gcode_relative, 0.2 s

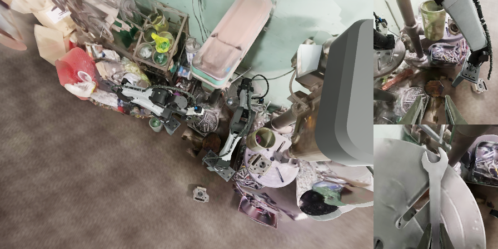R 442 -126 486, 24 -39 -89, -85 -53 0, 12. L 92 34 708, 37 -76 -54, -90 -44 0, 30. Camera -171 -114 1680, 19 17 -97, 67 -74 0

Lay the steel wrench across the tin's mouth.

T1 G91 G1 X-17.2 Y-12.5 Z27.8 A0.0 B-0.5 C-0.1 S0.0
T2 G91 G1 X0.0 Y0.0 Z0.0 A0.0 B0.0 C0.0 S29.7
